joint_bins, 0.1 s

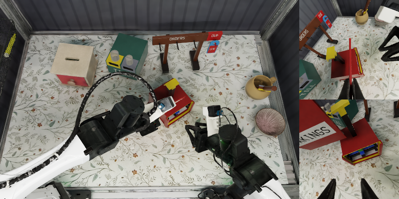R joints 28 39 28 -21 -6 24, 225 -157 171, 67 50 -55, 32 -86 -39, 36. L joints -54 80 66 -18 0 18, 260 -40 254, 51 -68 -53, -86 -44 -26, 4. Camera 1 2 928, 40 -1 -92, -1 -100 1

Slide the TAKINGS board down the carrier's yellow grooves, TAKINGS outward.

123 123 122 128 125 118 102 128 136 133 132 130 120 0
